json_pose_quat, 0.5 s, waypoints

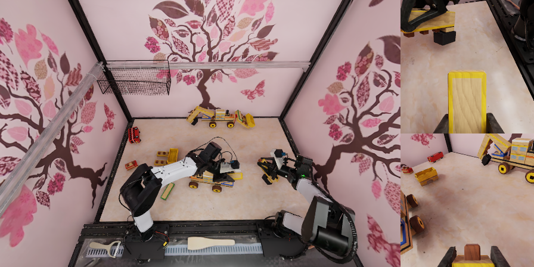R 285 -262 150, 62 73 -27, 74 -67 -11, 31. L 209 -98 147, -14 -80 -58, -98 19 -2, 31. Camera -123 63 887, 63 -1 -77, -2 -100 0
{"right": {"position": [0.285, -0.262, 0.150], "rotation": [0.284, -0.741, -0.293, -0.533], "gripper": 0.031}, "left": {"position": [0.209, -0.098, 0.147], "rotation": [0.347, 0.562, -0.689, 0.298], "gripper": 0.031}}

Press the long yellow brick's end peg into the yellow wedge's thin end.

{"right": {"rotation": [0.283, -0.741, -0.294, -0.533], "gripper": 0.018}, "left": {"position": [0.212, -0.091, 0.159], "rotation": [0.417, 0.530, -0.653, 0.346], "gripper": 0.018}}
